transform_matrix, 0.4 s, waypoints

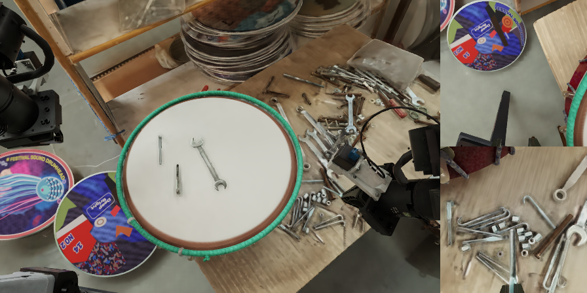R 248 -180 108, 30 51 -81, 88 -47 3, 5. L 234 332 251, 22 9 -97, 33 -94 -1, 20. Camera -8 -26 655, 53 15 -84, 15 -98 -8
right matrix: 0.365 0.881 0.302 0.248 0.721 -0.473 0.506 -0.180 0.588 0.033 -0.808 0.108; gripper: 0.005
left matrix: 0.917 0.332 0.219 0.234 0.320 -0.943 0.089 0.332 0.236 -0.012 -0.972 0.251; gripper: 0.020

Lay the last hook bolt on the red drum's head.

right matrix: 0.556 0.703 0.443 0.211 0.554 -0.711 0.434 -0.144 0.620 0.004 -0.785 0.196; gripper: 0.000
left matrix: 0.917 0.332 0.219 0.234 0.320 -0.943 0.091 0.332 0.236 -0.013 -0.972 0.251
